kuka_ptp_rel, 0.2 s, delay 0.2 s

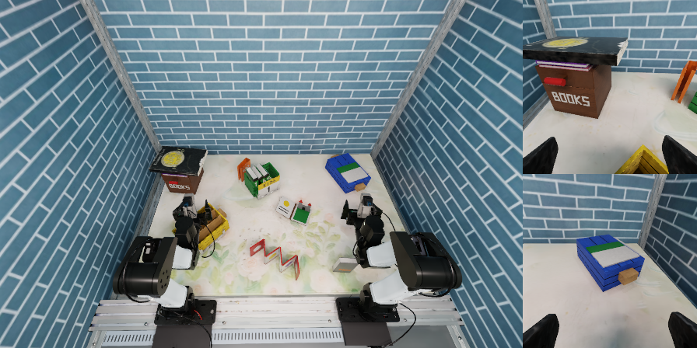R joints -1 89 10 70 10 -5, 356 -346 131, 97 -21 -15, -19 -98 11, 92. L joints -2 88 11 69 -9 -1, 361 319 129, 98 12 -14, 12 -99 -1, 92. Camera -130 60 895, 65 -1 -76, -1 -100 1

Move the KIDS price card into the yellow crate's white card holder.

L: PTP_REL {A1 -1.51, A2 1.98, A3 6.30, A4 -6.83, A5 5.13, A6 2.79}
L: GRIP(90.3)
